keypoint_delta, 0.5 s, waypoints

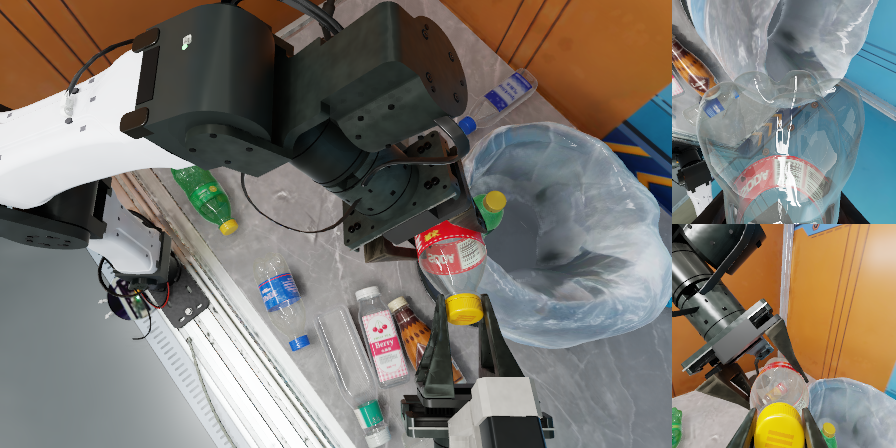R 101 353 37, -1 -10 99, 100 -7 0, 30. L 102 381 106, 69 68 -25, 73 -64 26, 56. Camera 747, 0 96 30, 100 0 0

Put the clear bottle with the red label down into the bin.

R500502500508502500493503500 L500500500496503498504496501
